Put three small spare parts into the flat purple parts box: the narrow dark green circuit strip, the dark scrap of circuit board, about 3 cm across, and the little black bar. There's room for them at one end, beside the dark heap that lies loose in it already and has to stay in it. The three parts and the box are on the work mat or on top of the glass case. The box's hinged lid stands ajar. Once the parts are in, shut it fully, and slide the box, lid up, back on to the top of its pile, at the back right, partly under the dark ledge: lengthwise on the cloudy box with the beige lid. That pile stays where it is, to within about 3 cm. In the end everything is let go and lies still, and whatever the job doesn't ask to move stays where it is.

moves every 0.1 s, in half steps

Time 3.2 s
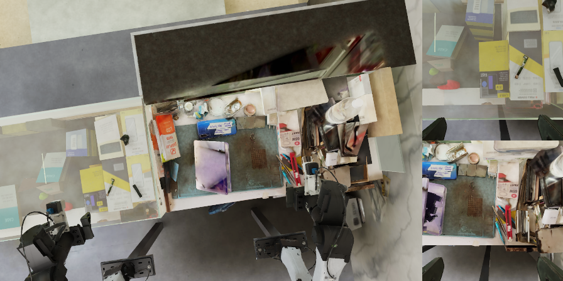C587 R571746235492589546599501516092 L396745206491588546599502516092

R481522504496500511494 L528516510493492494492
R461544510491498523494 L558534523484484490492
R433572516485498540487 L596558537473472484484
R408588519482496555490 L612576542465458480487
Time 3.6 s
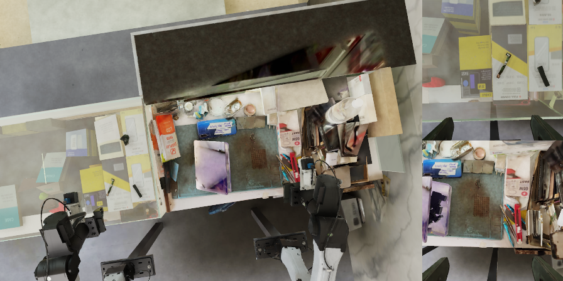C587 R567755237483590541598511515080 L409751210496593537599498517075

R392598518478496565485 L619580546463448480481
R384600516477496569489 L619576548463440480487
R379598513474496572485 L610578548465440482484
R379594511472496572490 L604580547466444485490
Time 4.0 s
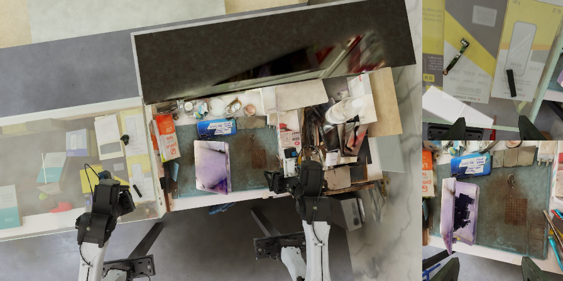C587 R554772242459585533591538515062 L428765217499599514594496535055

R378590506469496575484 L567576529473458492495
R377586502469494579488 L536568514478472497500
R375574491467494575488 L513536505490482498500
R371564480467494569493 L508518502496490499500
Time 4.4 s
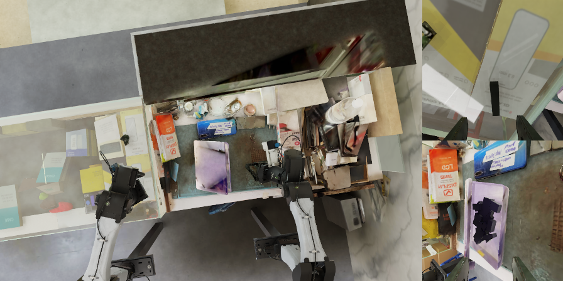C587 R534792246429566524570571512042 L435777220499600499586502550050

R391538474469494557493 L506508501
R414524471468496546500 L506506501
R448506476475498531500 L506506501
R469496481479498520500 L506506501
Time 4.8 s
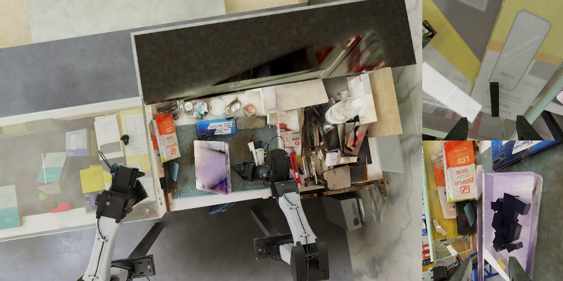C587 R522798244417553517554584504037 L435777220499600499585501552050

R484490488487498512500 L506506501
R487490493494496509500 L506506501
R489492494496496507500 L504504501
R489492496499496506500
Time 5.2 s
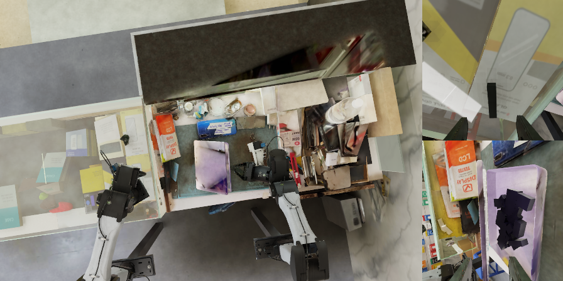C587 R522797243415551515552586501037 L436778220499600499585501552050

R491494496
R494496499
R498496502
hold
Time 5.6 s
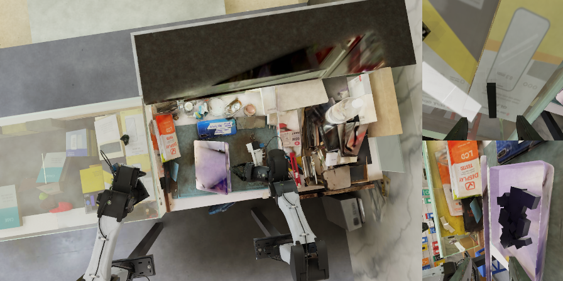C587 R521797243414550514550586501037 L436778220499600499585501552050

hold
hold
R485504501 L497516503500498500500
R471510500 L494532509
R462522494 L495540505
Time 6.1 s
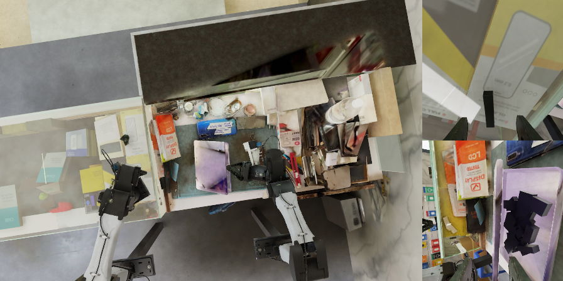C587 R517796244413547515548587506037 L436781221500600499585501552050

R463534490491502496500 L494540501
R469538491489504494500 L494524499
R471536494491506494500 L493512496
R487528495493506494500 L493512496
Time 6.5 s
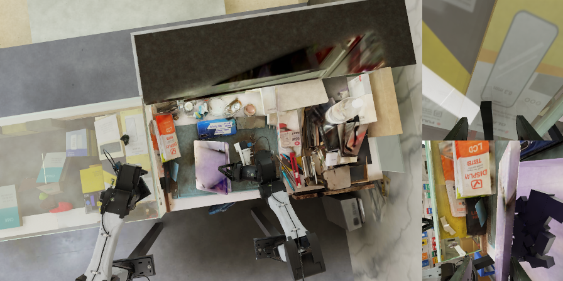C587 R510799242412547512548588506037 L436784222500600500585500552050

R499524496491508494500 L493512496
R508518500493508492464 L495514497496496499460
R508516500495506493464 L495512497496496499460
R506514499497504493488 L491514496496498501471
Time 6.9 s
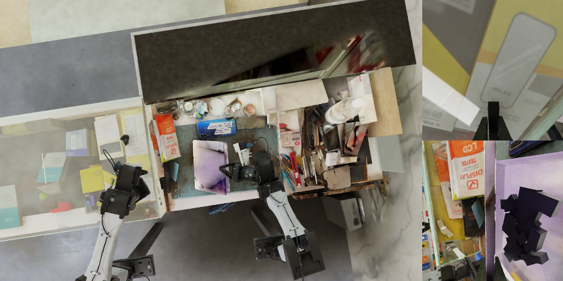C587 R509800242414548513549587503006 L437784222500600501585500552010

R506510499499502496495 L491510496496498501489
R504506499498502498495 L493510494494498501492
R505504497498502498495 L495510495494498501492
R503504497 L495510495496498501492
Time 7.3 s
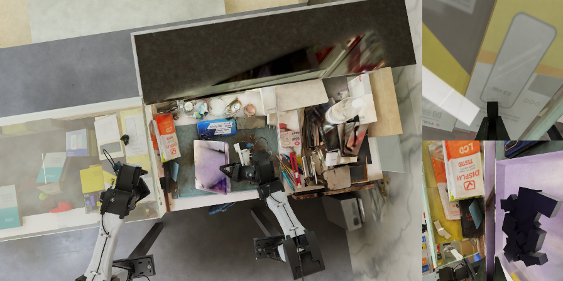C587 R510801242414550514550586502006 L437784222500600501585500552009

R497488497501500488495 L495496495
R490476498501500476495 L495482495
R475458501505500458495 L496474499
R466450507509502447495 L497466503
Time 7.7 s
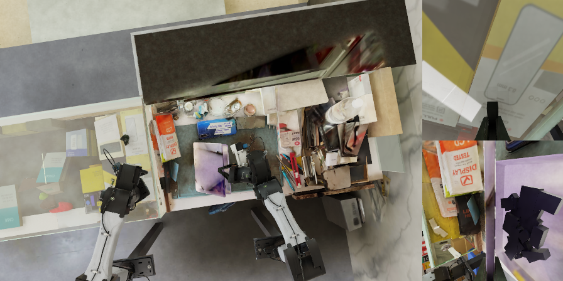C587 R508798241420558510559581502006 L436783221499600497585502552008

R459452512515504438495 L498458510507498497492
R458454515518506436495 L497452512511498498492
R455458521520506435495 L498452510511498498492
R453466529518508434495 L498450508511498498492
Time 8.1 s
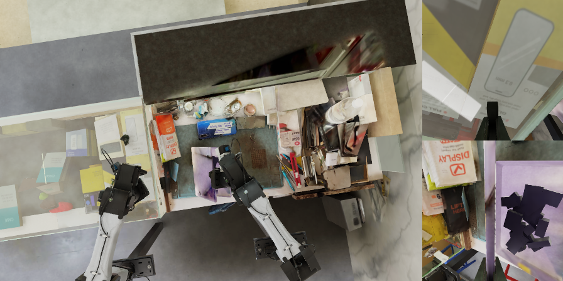C587 R500791237444582508583556507006 L436780221499600498585502553008

R448474534521510433495 L498448508511498498492
R444478533521510433495 L498448508511500498492
R444486531522510435495 L496458507511500498492
R444492531524510438495 L496468507509500498492
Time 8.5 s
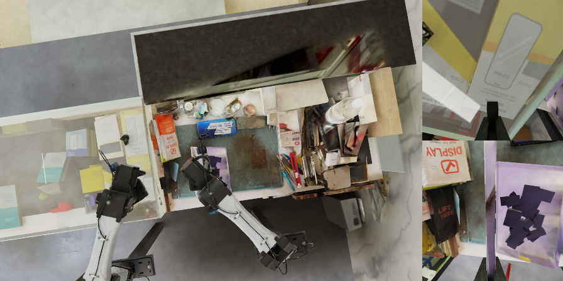C587 R489787236483598511598516511006 L436776221500600500585501553008

R454498531521510449495 L497474505507498497492
R462500535521510461495 L497474505507498497492
R480500535519510479525 L497474505507498497492
R492500535516510491525 L497474505506500499492
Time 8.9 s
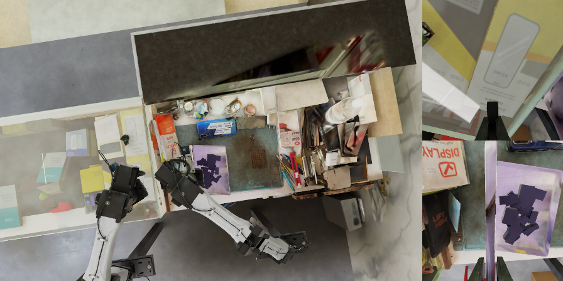C587 R483788237503599515599495511021 L437775221500600500585500553008

R502496529513508497516 L497480505506500499492
R499488524512506501500 L495488503
R499488522510504500500 L496492499
R500488518510504500500 L496492499
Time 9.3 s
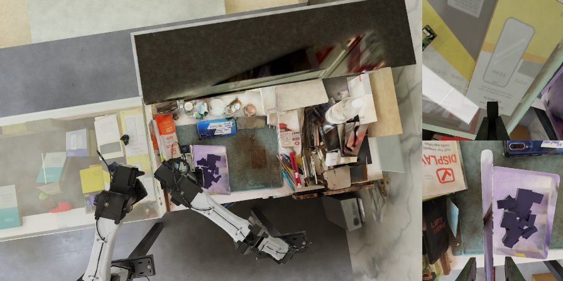C587 R483788238504598517599494510029 L437774222500600502585499553008

R501492516508504502500 L496494499
R502498511 L496494499
R503470507507502508500 L498494500
R502440502509500514500 L500494498
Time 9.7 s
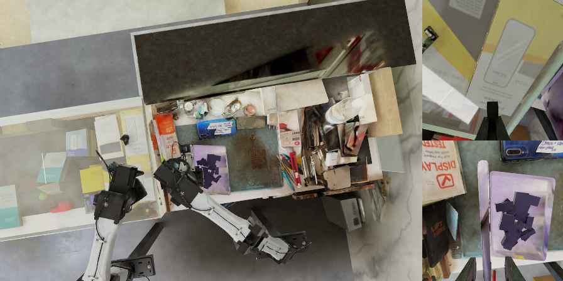C587 R483787240505598520599493508029 L436773222500600502585499553008

R536414506512500521500 L500494498
R570390509515500526500 L500496500
R621404508512498521500 L531498500502506498492
R648440507507496514500 L561498501505510497492
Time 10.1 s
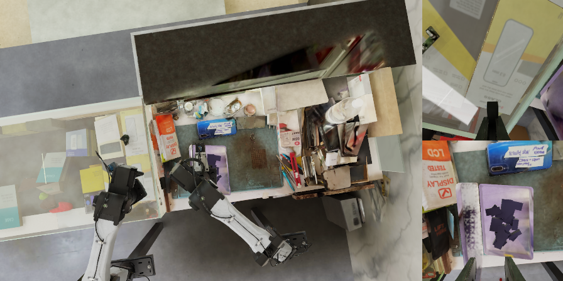C587 R496775243496596528600503504029 L437772222501600503585498552008

R653500500503492507500 L608498503507518495492
R646538499503488505500 L641500502508522493492
R637566493507486504500 L656506507508522491492
R629576491513486505500 L658520509506520491492
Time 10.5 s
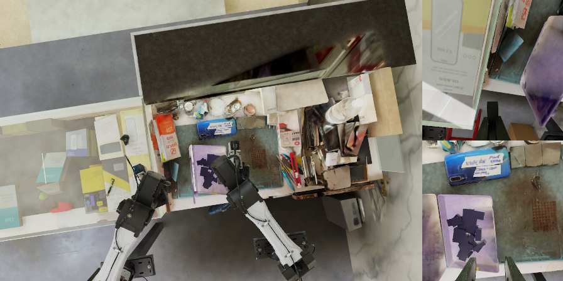C587 R521782247494594534600506501029 L458769222505599511592491538008

R623582488515486505496 L660528510504518493492
R621588487515486505500 L660526508503520495492
R617592488514486503495 L660534508504520493492
R613594488514484503500 L656548507503522495492
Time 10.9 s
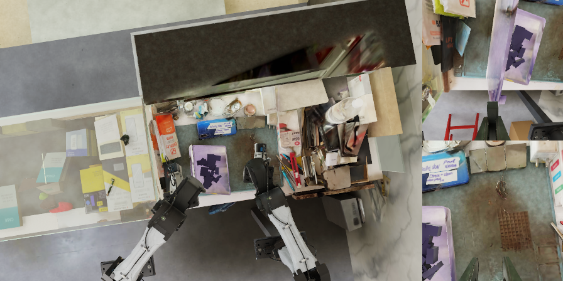C587 R543797249493589546600508499024 L484769223512598515596484524008

R589580484511482504500 L644578506500522500492
R570564480507480504500 L636604507495524505492
R529532482505480505500 L613632506492524509492
R502512482503482505500 L599650507492524510492
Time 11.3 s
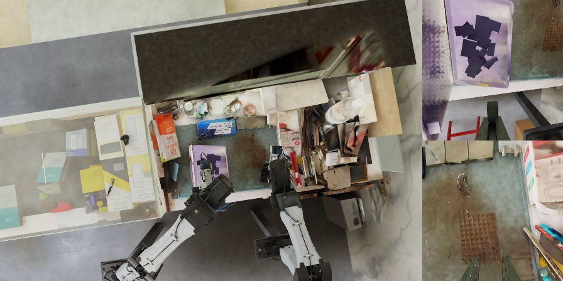C587 R556807249493587548600508500024 L502780225515598514598483513008

R487498485503484505500 L569660501489518514492
R488496487503488505500 L552664495486512515492
R488496487503490505500 L531644490486508515492
R490496488503490505500 L516630485486504517492
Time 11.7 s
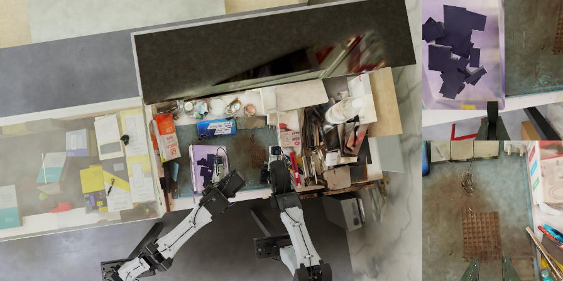C587 R555807248491587549600508504024 L512800227511599510599488508008

R492498490503492505500 L508596483489504514492
R495500493502494502500 L506570483492504510492
R497502495 L504556482492504509492
L504552482492504509492
